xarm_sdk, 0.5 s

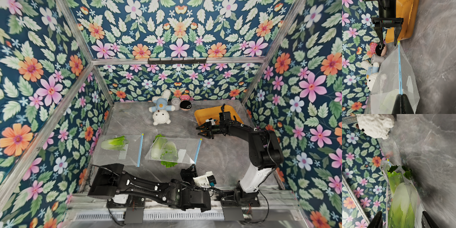R 363 -120 125, 16 90 -40, -35 -33 -88, 44. L 115 -51 188, 87 -33 -36, -46 -30 -84, 2. Camera -124 52 890, 64 1 -77, 0 -100 -1
right.set_servo_cartesian([362.8, -119.9, 125.3, -114.8, 15.5, -17.0])
right.set_gripper_position(375)
left.set_servo_cartesian([115.0, -51.0, 188.0, -113.0, -24.6, -101.0])
left.set_gripper_position(16)

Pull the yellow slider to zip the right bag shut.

right.set_servo_cartesian([348.6, -127.2, 125.5, -115.5, 19.1, -16.9])
right.set_gripper_position(376)
left.set_servo_cartesian([129.0, -38.5, 190.7, -110.3, -23.0, -98.5])
left.set_gripper_position(0)
